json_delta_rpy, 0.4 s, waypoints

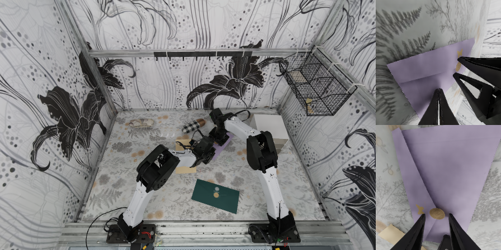R 462 -104 20, 14 8 -99, -64 -75 -15, 44. L 397 -76 13, 52 -50 -69, 49 -49 72, 0. Camera -131 52 892, 64 1 -77, 0 -100 -2

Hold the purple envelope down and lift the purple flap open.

{"right": {"position": {"x": 8.3, "y": -3.7, "z": 1.1}, "rotation": {"roll": 1.2, "pitch": -2.2, "yaw": -0.1}}, "left": {"position": {"x": -4.4, "y": 1.7, "z": -10.7}, "rotation": {"roll": 1.1, "pitch": 1.4, "yaw": -0.5}}}
